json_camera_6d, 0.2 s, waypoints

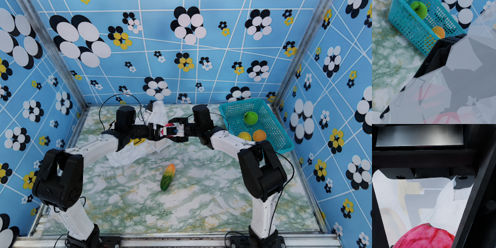R -83 26 865, -92 2 40, -2 -100 -1, 56. L -81 29 855, 92 -1 39, 39 5 -92, 88. Camera 879, -1 -63 -77
{"right": {"position": [-0.083, 0.026, 0.865], "rotation": [-0.400, 0.021, -0.916, -0.024, -1.000, -0.013], "gripper": 0.056}, "left": {"position": [-0.081, 0.029, 0.855], "rotation": [0.008, -0.999, -0.047, 0.393, 0.047, -0.918], "gripper": 0.088}}

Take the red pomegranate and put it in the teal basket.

{"right": {"position": [-0.080, 0.025, 0.859], "rotation": [-0.396, 0.048, -0.917, -0.017, -0.999, -0.045], "gripper": 0.016}, "left": {"position": [-0.085, 0.028, 0.852], "rotation": [0.004, -0.999, -0.047, 0.391, 0.045, -0.919], "gripper": 0.090}}
